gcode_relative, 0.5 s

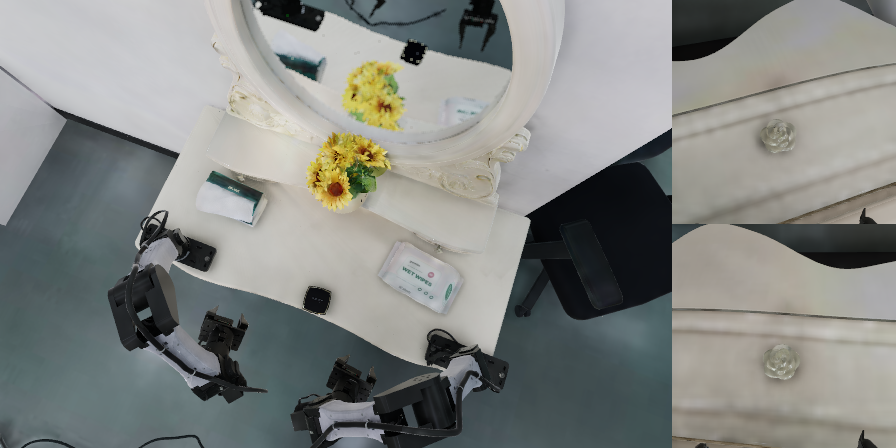R -106 -157 137, 56 -12 -82, 8 99 -9, 60. L -112 207 141, 53 28 -80, -6 95 29, 61. Camera -33 -76 1238, 22 10 -97, 36 -93 -1

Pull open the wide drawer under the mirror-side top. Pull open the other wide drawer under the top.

T1 G91 G1 X-2.0 Y1.1 Z-5.3 A-0.3 B0.0 C2.0 S60.1
T2 G91 G1 X-1.9 Y1.8 Z-5.1 A0.6 B-0.4 C-2.0 S60.0
